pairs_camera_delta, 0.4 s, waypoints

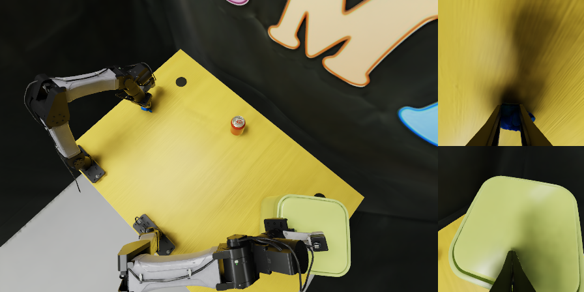R 213 247 549, 72 7 69, 14 96 -24, 0. L -364 -208 960, 2 22 97, 92 38 -11, 26. Camera 898, 0 -24 -97

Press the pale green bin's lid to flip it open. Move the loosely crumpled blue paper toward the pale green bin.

R: position x=-10 y=+4 z=+11 rotation rx=-0.4 ry=-2.6 rz=+0.0 | L: position x=-6 y=+8 z=+1 rotation rx=-1.6 ry=-1.1 rz=+0.3 grip=-26
